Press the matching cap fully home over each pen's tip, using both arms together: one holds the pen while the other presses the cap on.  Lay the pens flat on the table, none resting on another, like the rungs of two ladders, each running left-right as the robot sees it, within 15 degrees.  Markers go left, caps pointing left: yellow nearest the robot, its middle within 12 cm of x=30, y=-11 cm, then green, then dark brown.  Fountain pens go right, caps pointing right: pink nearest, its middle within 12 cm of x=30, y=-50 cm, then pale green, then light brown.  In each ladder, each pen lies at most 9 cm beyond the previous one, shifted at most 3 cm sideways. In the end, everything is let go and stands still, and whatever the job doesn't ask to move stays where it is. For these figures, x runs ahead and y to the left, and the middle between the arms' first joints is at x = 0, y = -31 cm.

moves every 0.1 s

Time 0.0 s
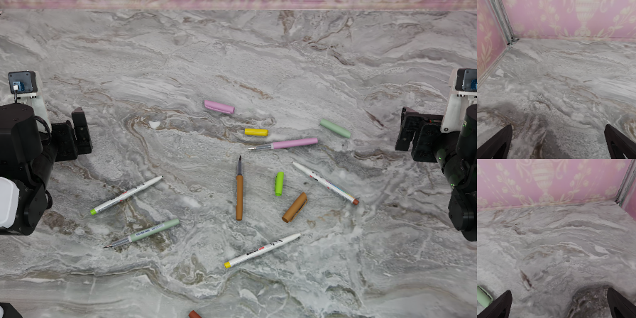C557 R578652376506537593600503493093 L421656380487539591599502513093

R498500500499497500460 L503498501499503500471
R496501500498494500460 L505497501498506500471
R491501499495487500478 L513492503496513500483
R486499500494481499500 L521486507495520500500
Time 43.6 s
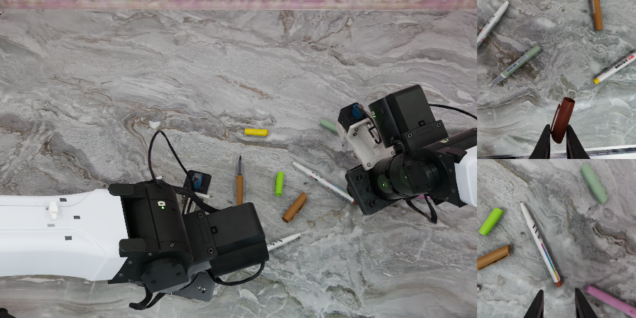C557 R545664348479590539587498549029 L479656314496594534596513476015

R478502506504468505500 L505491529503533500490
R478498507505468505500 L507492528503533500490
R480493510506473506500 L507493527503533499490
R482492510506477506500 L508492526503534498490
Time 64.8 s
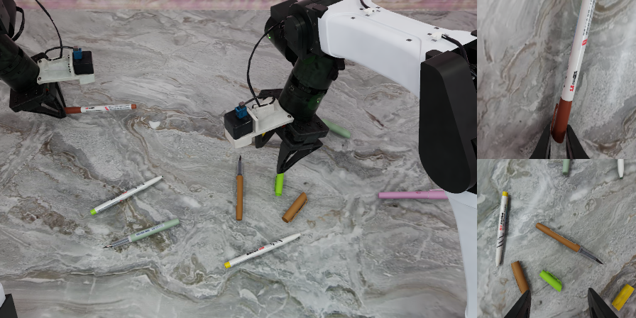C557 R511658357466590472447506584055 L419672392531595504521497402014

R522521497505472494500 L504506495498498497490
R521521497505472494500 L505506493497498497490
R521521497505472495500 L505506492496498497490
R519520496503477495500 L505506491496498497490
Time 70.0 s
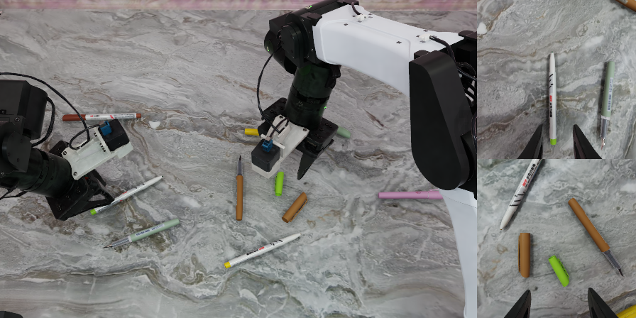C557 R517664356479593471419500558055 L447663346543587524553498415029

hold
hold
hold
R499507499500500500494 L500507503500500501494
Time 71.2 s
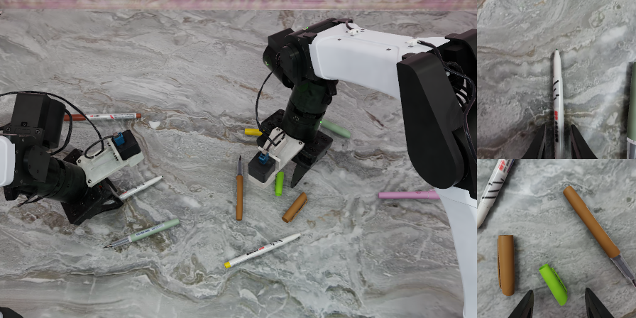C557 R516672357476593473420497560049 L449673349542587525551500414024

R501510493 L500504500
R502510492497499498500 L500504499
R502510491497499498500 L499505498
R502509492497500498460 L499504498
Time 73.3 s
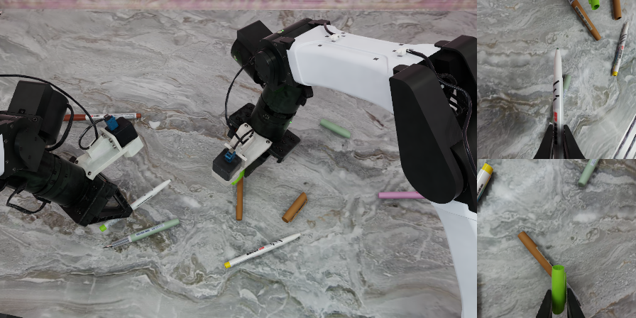C557 R499666357464591480423482561013 L457660336555583507565462434009

R469477512514504515490 L523494490490490483492
R473477510512503514490 L522494492492492484492
R475476508511502512490 L522493493492492484492
R477475510510502511490 L521491497493492484492
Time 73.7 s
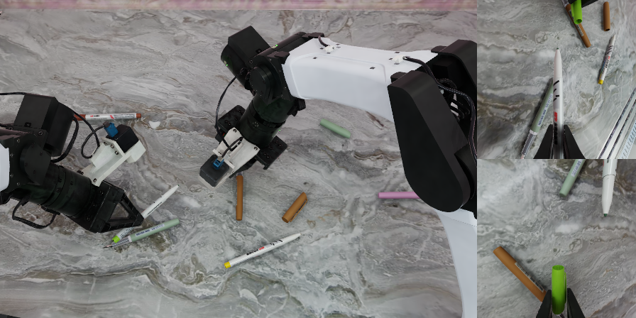C557 R493667357457589487425473561013 L462662333564577504566449445009

R480475508509502510490 L520491498493493484492
R483475507508502508490 L518490498494495486492
R486474507507502507490 L516490500495496487492
R489474507506502507490 L516491501496497489492
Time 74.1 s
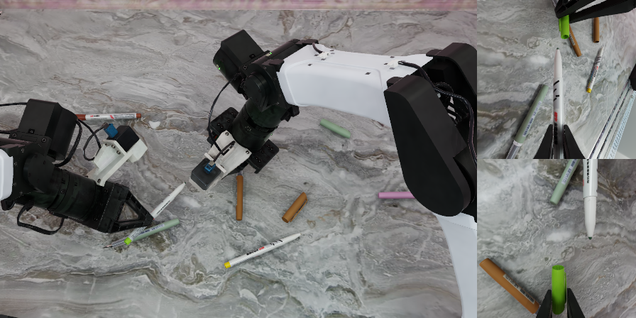C557 R490667356455588489427470561013 L466661333570571505565440453009

R492475506506501506490 L515493501496497490492
R493475506506501506490 L513493502497499491492
R493475506506501506490 L511493503498500493492
R493475507506501506490 L509493502499501494492
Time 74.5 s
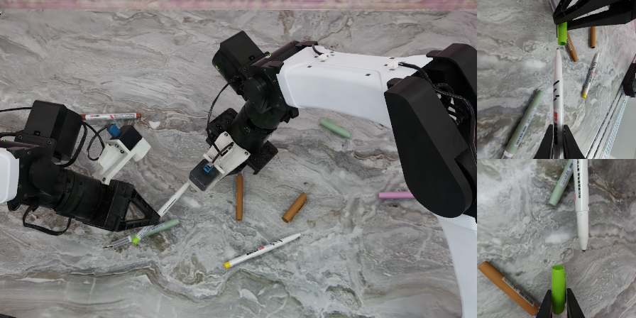C557 R490667356454588490427469561013 L468661333573569504563436457009

R494475507506500505490 L508492502500501495492
R494475508506500505490 L506491502501501495492
R494475507505500505490 L506492501501502495492
R495477507505500505490 L505492501501502495492
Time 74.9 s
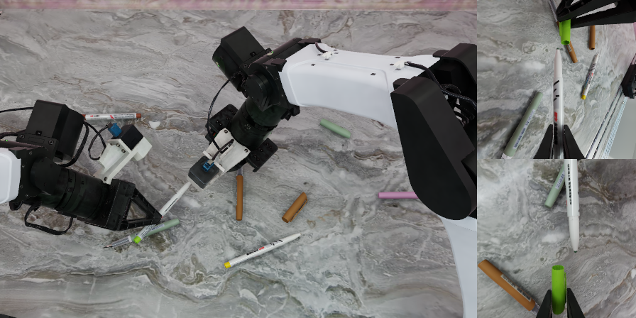C557 R489664356452588492428467561013 L469661333573568504563435458009

R495484506504500504490 L505492501501502496492
R496492504502500502490 L504493501501502496492
R498498503 L503494502501501497492
R498500502 L502495502
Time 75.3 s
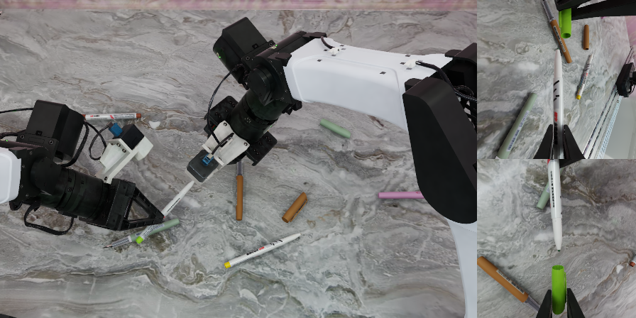C557 R488660357450587494429463560013 L470660333575566503560432458009

R499501501 L501496502
R500503500 L501497503
R500503500 L500498502
R500503500
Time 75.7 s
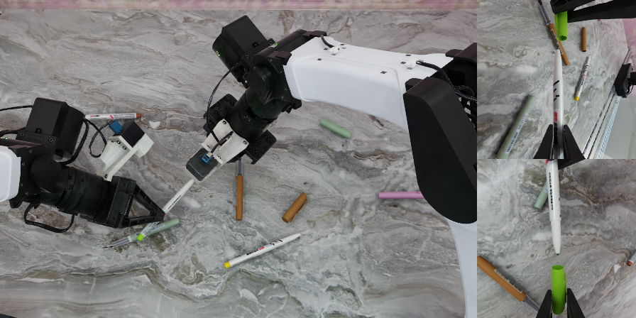C557 R488660358450586495429462559013 L470659333576565504560432457009

R500503500
R501504499
R502505499
R501505499
R501505499
R501505499500500498490
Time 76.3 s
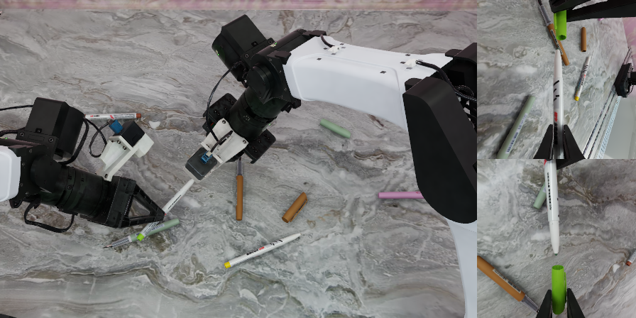C557 R488660358450586495429462560013 L470659333576565504560432457009

R501504498502500497490
R500503498504499496490
R500504499506499495490
R501504500508500494490
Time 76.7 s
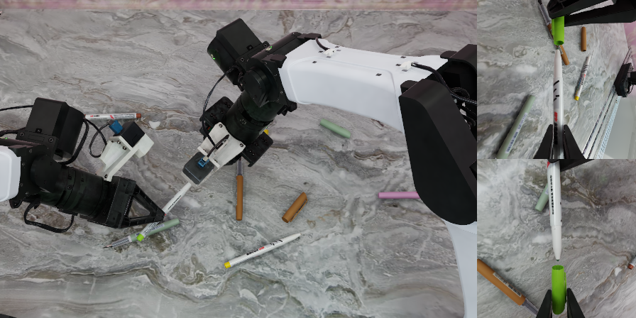C557 R487661357452587495427463558013 L470659333576565503560432457009

R502503501507500495490
R503503502507500495490
R505502503505501496490
R505502503505501497490
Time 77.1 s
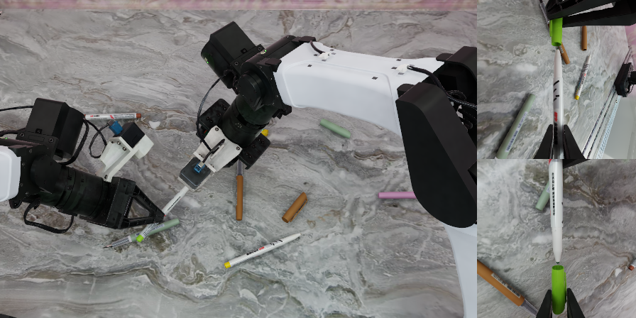C557 R487661357454589498426463557013 L470659333576565503560432457009

R504501502504501498490
R504501502504500498490
R503499500503500498490
R501496501
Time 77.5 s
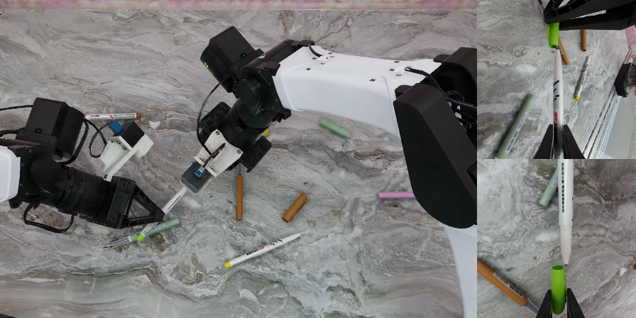C557 R488663357456590499426464556013 L470659333576565503560433457009

R501495502
R501494502
R500494502
R500495502
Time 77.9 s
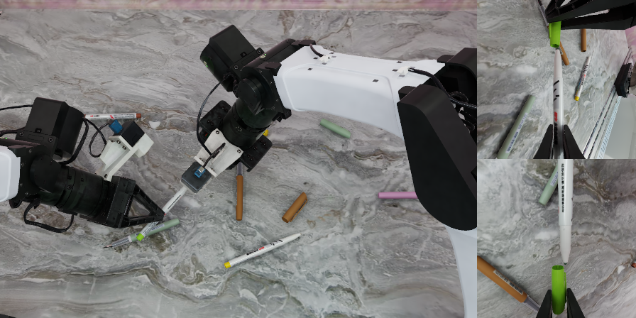C557 R488662357457590501425464556013 L470659333576565504560433456009

R500498501
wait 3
R499498500
R498497501
R498495501
R497494502
R497492502
R496492502
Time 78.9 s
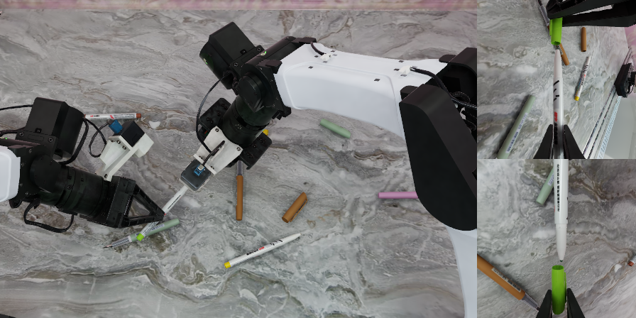C557 R487661357456590501426463555013 L470659333576565504560433456009

R497494501
R498497500
R499498500
hold
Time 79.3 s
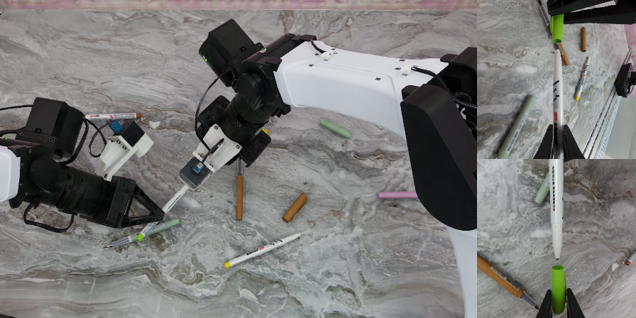C557 R487660358456590502426463555013 L470659333576565504560433456009

R499498500
hold
hold
R500503498
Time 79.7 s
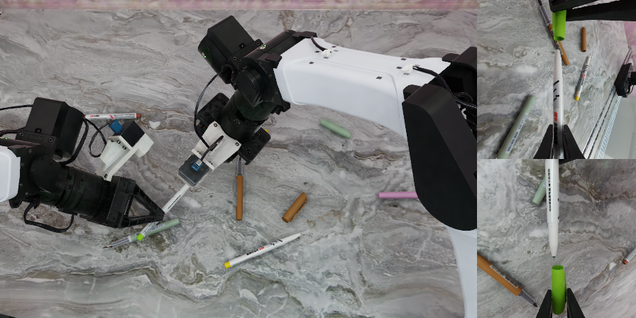C557 R487659358456590502426463555013 L470659333576565504560433456009

R500503499
R499503499
R500503499
R500503499
R500503500
R500503500
R500503500
R500503500
R500504500
R501504500
R501504500
R501504500
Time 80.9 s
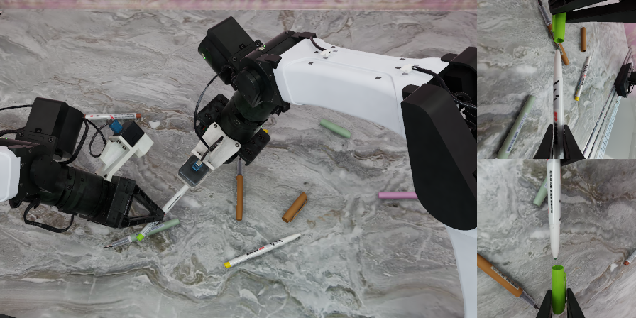C557 R487659358456590501425463555013 L470659333576565504560433456009

R501504500
R501504500
R501504499
R500504499
R500504499
R501504499
R502504498
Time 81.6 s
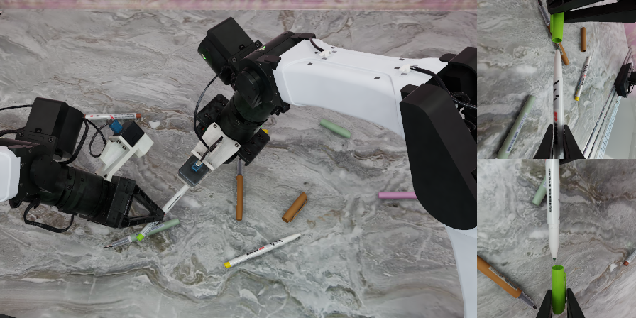C557 R487660358456590501426463555013 L470659333576565504560433456009

R502503498
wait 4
R498499498
R497499497500499500490
R495499495
R494499494500498500490
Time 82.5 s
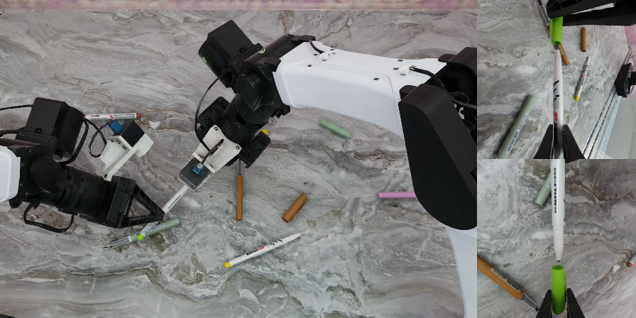C557 R487661357456590501425463555013 L470659333576565504560433457009

R493499492
R492499490500497500490
R489499486500497500490 L500500501
R488498484501497499490 L501499502502500500492
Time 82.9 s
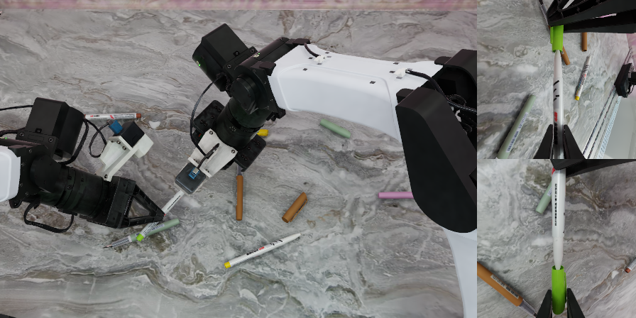C557 R485660355456590500424463554013 L470659333576565504560433457009

R485497479500497500490 L501497504503500499492
R482497474499497500490 L502496507505500499492
R484497473498496501490 L503493511507500498492
R486496474497495502490 L504490515509501497492
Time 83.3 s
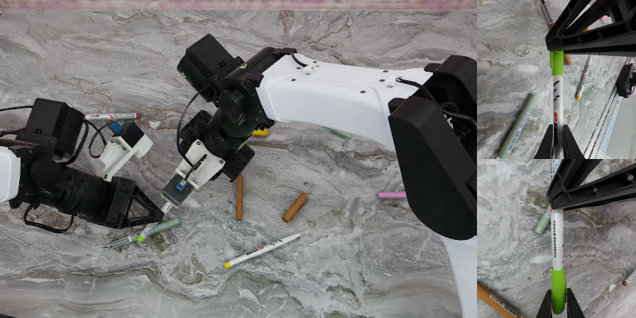C557 R481661351455589498424463553013 L469660333575566504561433457009

R488494473495494503490 L506486521513501496492
R485493466493492504490 L507482525516501495492
R482491460491491505490 L509478530518502495492
R479490453489489506490 L509475535521502494492
R477489446487488507490 L511471540524502493492
R474487440484486509490 L512466544527502492492
R474487440485486509490 L512466544527502492492
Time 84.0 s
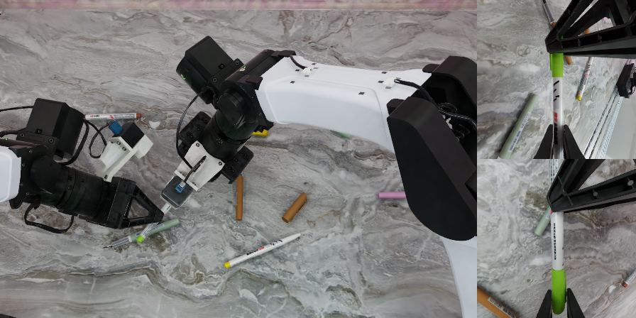C557 R480661350455589498424462552013 L469660333575566504561433458009

R475486442485486509490 L512466544527502492492
R478488449487488507490 L511470539524502493492
R481489456489490506490 L510474534521502494492
R484490463491492505490 L509478529518502494492
R487492470493493503490 L507481524515501495492
R491493476495495502490 L506485519512501496492
R494494482497496501490 L505488515510501496492
R494494482497496501490 L505488515510501496492
R497494486498497500490 L504490511507501497492
R499495490499498499490 L504492508506501497492
R501495493500499498490 L503493506505501498492
R501495494 L503494505504501498492
R503496496501500498490 L503495504503501498492
R504496499 L502495502503501498492
R506496501502501497490 L502496501502501498492
R507496504503501497490 L502497500501501499492
R507496504503501497490 L502497500
R507496504502501497490 L502497500
R507496503502501497490 L502497500
R506496503503501497490 L502497500
R506496502503501497490 L502497500
R506496502503501497490 L501497500
R506496503502501497490 L501497500
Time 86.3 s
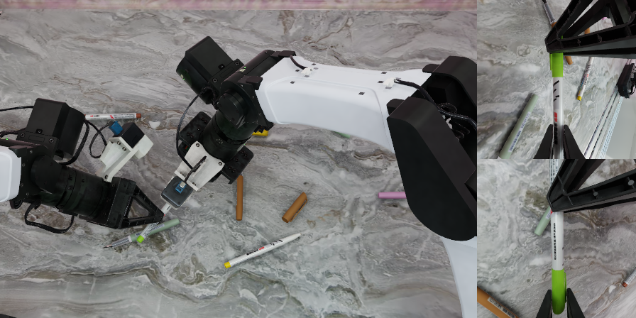C557 R480661351455589498424462552013 L469660333575566504561433457009

R506496503502501497490 L501497500
R505496503502501498490 L501497500
R503496502 L501497500
R502497501 L500498500
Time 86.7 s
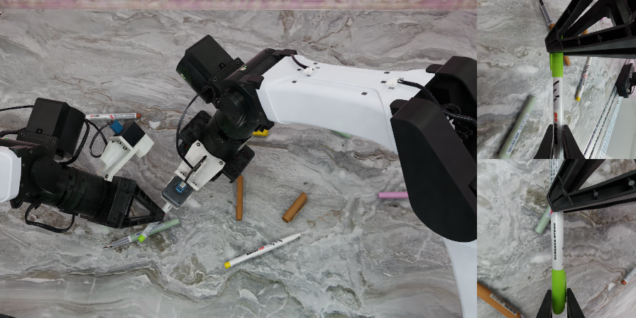C557 R481660351456590499423462552013 L470659334576565504560433457009

R502499501
hold
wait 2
R500500501500500500522
R500499500499500501522
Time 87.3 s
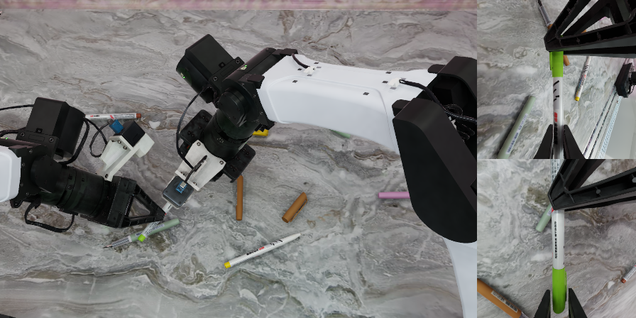C557 R482660351458591500423464552025 L470659333576565504560433456009

R501496500499500501518 L499501499
R497490499499500504500 L498501499
R503480499498500504500 L495499498501496501492
R510470498497500505500 L492498496502493502492
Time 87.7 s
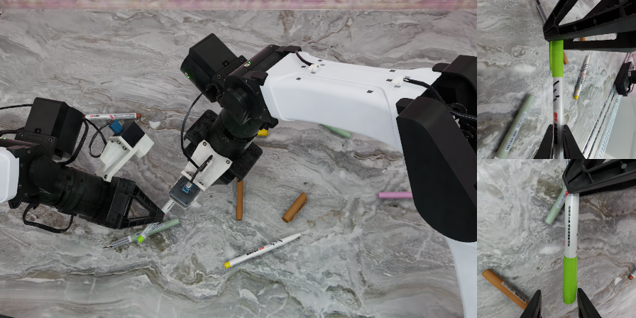C557 R485659351460592501422465552034 L470658333576565505559434455009

R522473497494502504500 L489497499502485504492
R532483495489503502500 L485500503500478507492
R537495491486503500500 L483500512500472509492
R536502485484502501500 L483499520500470510492
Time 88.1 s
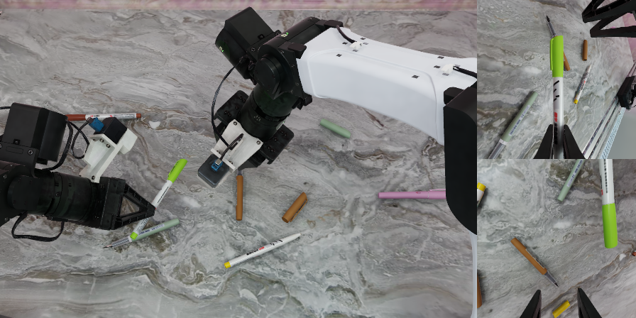C557 R498654353463593499424470557034 L467653333571567520569438462009

R532503482483501502500 L482500524499468510492
R528500482483501503500 L481502526499467510492
R522501484484502504511 L480505527499465511492
R519505484484502504511 L479505529500465511492
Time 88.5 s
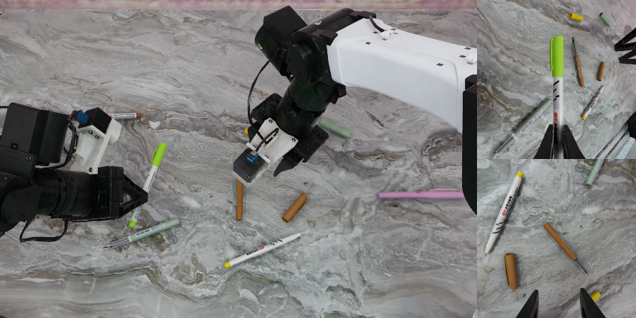C557 R510655352467594489425481563042 L464653338557574536582445481009

R516509483483503504506 L478505531501464510492
R514511484483503505500 L477502534503464510492
R512515485483504505500 L478499536503464510492
R512519484482504504500 L478497537504464510492
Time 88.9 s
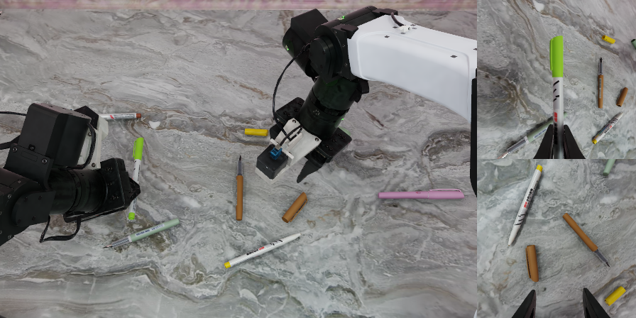C557 R518657351467593482428487568045 L460655343538580546589455506009

R511521484481505504500 L478494538504464510492
R511523484480505504500 L477495536504464510492
R508520485482505504500 L476495534503463510492
R505515485484504505500 L475497530502463510492
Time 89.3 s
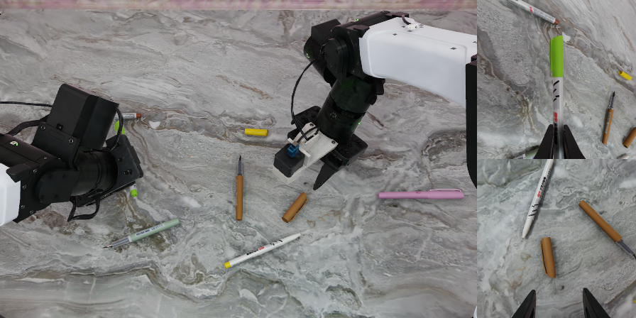C557 R525662350467591474431495572045 L457654352516583554588463530009

R498510485487503505500 L474499528501464510492
R493508485489502505500 L474500526500464510492
R491507486490502505500 L473502524499464510492
R490508487490502505500 L474504522498465511492
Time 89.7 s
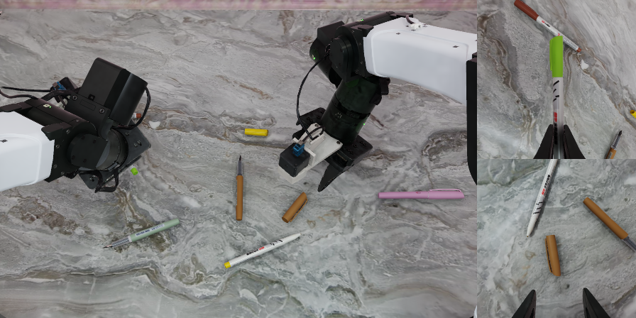C557 R526662350467590472431497572045 L453654360495585552578471555009

R490508487490502505500 L473509519497465511492
R490508487490502505500 L473512517497465511492
R492506489492502505500 L471515516496466511492
R493501492494502504500 L471516515496466511492
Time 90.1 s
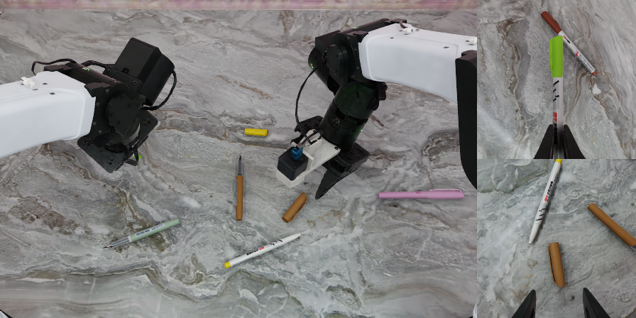C557 R525664347465587467432500573045 L450657366476588542562480576009

R495498496497502503500 L470516514495466511492
R496498499 L469517513494466511492
L470517511493466511492
L470516509492467511492
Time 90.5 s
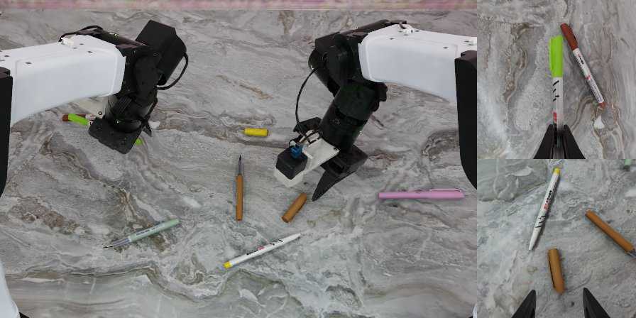C557 R524664347462586466432499574045 L447662374463589527538488592009

L471516505491468511492
L471515500490468511492
L474517494491473510492
L478519489491478510492
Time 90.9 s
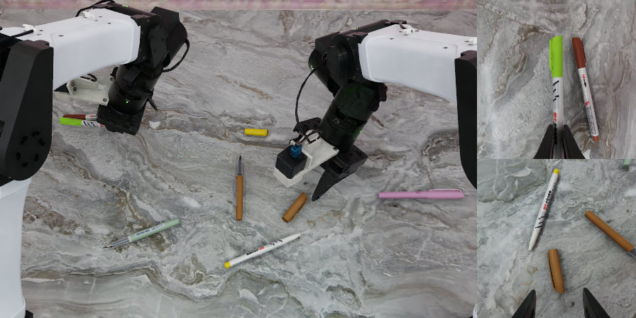C557 R524664347462586466433500574045 L443666380456589511512494599009

L482520485492486509492
L485520486494491508492
L486518488496494507492
L487516489496495506492
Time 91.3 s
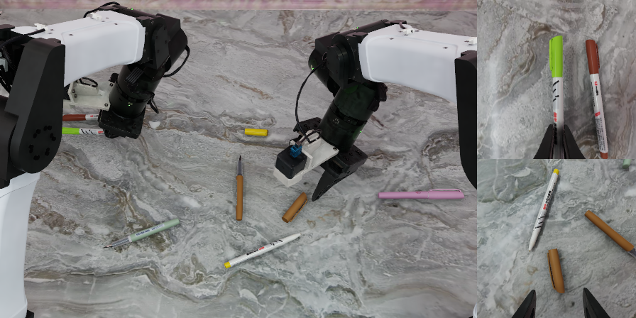C557 R524664347462586466433500574045 L442669379454589506506497600009

L487516489496496506492
L487515488495496506492
L487514488495496507492
L487514488495496507492
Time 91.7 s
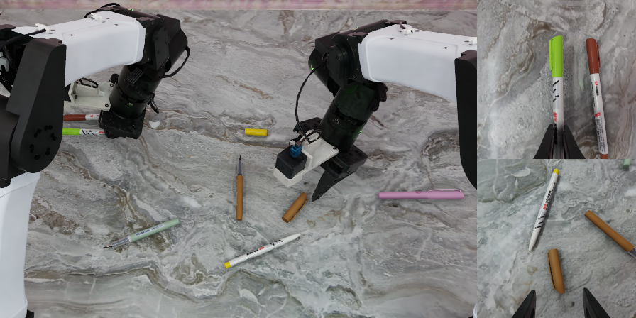C557 R524664347462586466433500574045 L442670379454589505505496600009

L487513488495497507492
L487512489496497506492
L487509489496497506492
L489505493498498505492
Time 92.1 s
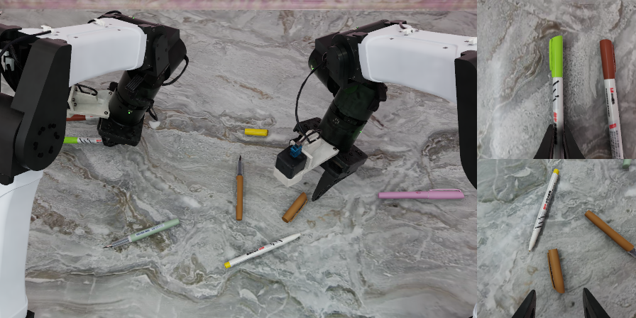C557 R524664347462586466433500574045 L441673377452588501503500600009

L493501497499499504521
L496498498499500503521
L498494499500501502517
L499491499
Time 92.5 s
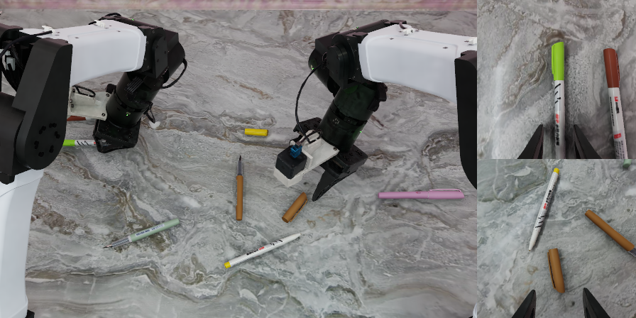C557 R524664347462586466433500574045 L439673376449586500502500600029

L501485500
L502480501
L503477502
L504475505502500498500
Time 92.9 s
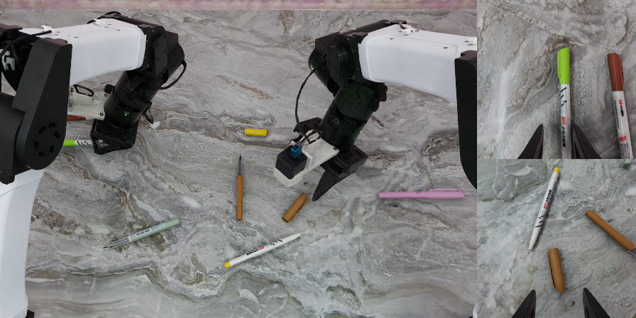C557 R524664347462586466433500574045 L438671375447585498502504600029

L504474506503500498500
L505475506504501498500
L504476505504501498500
L504475506504501497500
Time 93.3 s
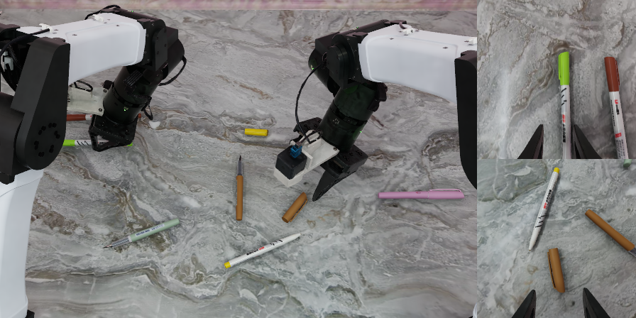C557 R524664347462586466433500574045 L438669374447584497502505600029

L505474507505501497500
L505475508505501497500
L505478507505501497500
L505481506505501497500
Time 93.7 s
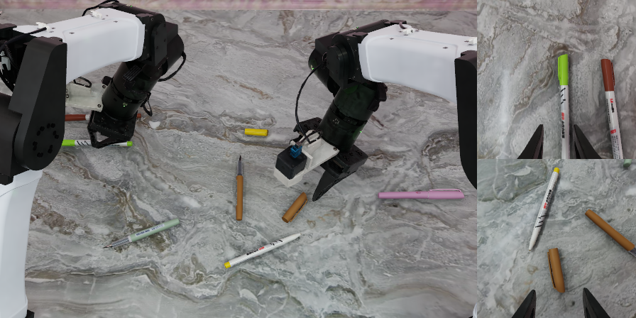C557 R524664347462586466433500574045 L438667375447585497502505600029

L505482506505501497500
L505482507505501497500
L505482507505501497500
L505485506505501497500
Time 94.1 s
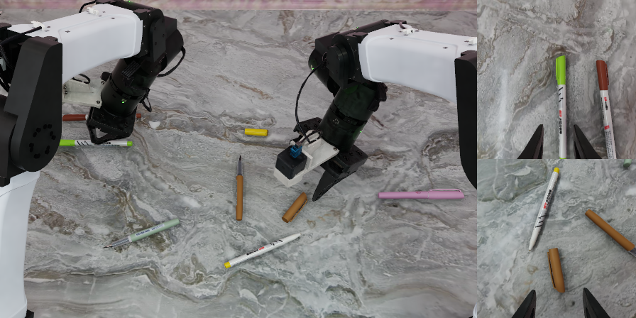C557 R524664347462586466433500574045 L438664376448585499502502600029

L503491504503500498500
L502498501
L502502500
L502503499
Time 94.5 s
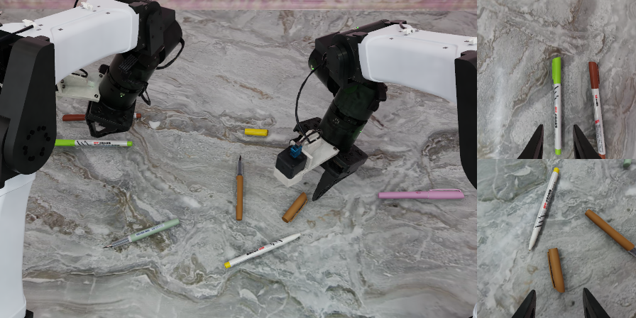C557 R524664347462586466433500574045 L439662377449586501502499600029

L501504499
L501504500
L501504500
L501504500
L501504499
L501504499
L501504499
R498507497500500500491 L500504499
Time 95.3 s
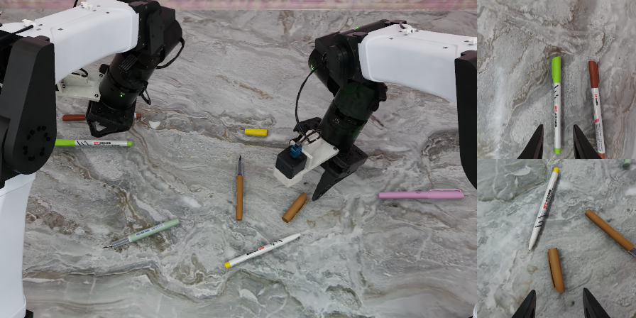C557 R524664347462586466433500574043 L439662377449586501502500600029

R496514495500500500491 L500503499
R495522492500500500494 L500502500
R495528487
R496527489
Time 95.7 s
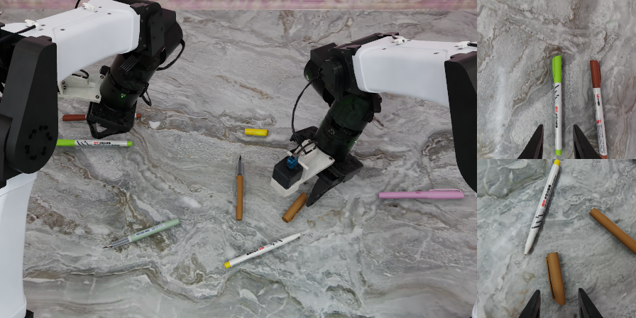C557 R523669345462586466432499574036 L439663376449586501502500600029

R496524493
R497516497
R498509496
R499505495
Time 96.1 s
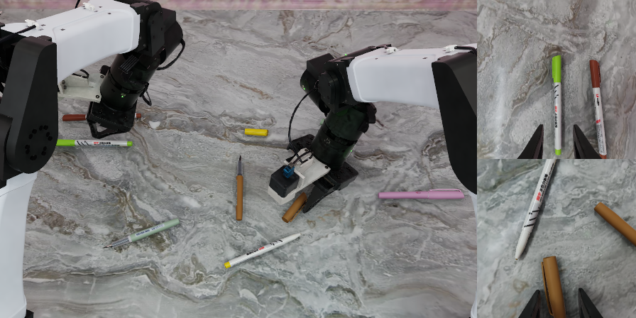C557 R522674346462587467433498574036 L439662377449586501502500600029

R500503494
R500503493
R501503492
R500502493
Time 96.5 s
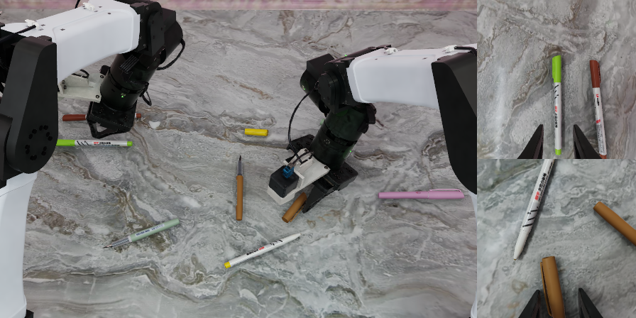C557 R522674346462586468433498574036 L439662377449586501502500600029

R500502493
R501502494498499500465
R501502495499499499465
R499497500501499500484
